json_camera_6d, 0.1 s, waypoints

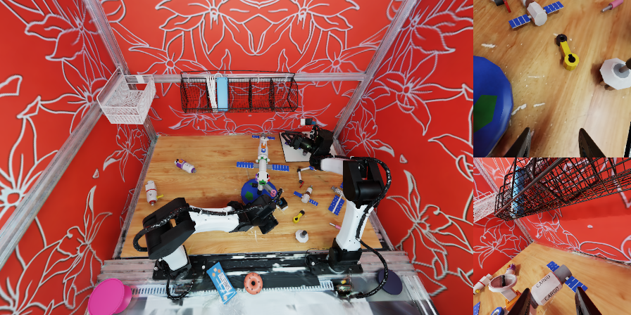R 239 -115 932, -78 -48 40, 56 -24 80, 44. L 153 258 807, 61 25 75, 43 68 -59, 47. Camera 863, 1 -64 -77
{"right": {"position": [0.239, -0.115, 0.932], "rotation": [0.285, -0.843, -0.457, 0.555, -0.244, 0.795], "gripper": 0.044}, "left": {"position": [0.153, 0.258, 0.807], "rotation": [0.659, -0.685, -0.309, 0.433, 0.682, -0.589], "gripper": 0.047}}

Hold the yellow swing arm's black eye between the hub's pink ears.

{"right": {"position": [0.260, -0.101, 0.951], "rotation": [0.216, -0.864, -0.455, 0.678, -0.203, 0.706], "gripper": 0.035}, "left": {"position": [0.201, 0.253, 0.808], "rotation": [0.622, -0.700, -0.350, 0.448, 0.685, -0.574], "gripper": 0.047}}
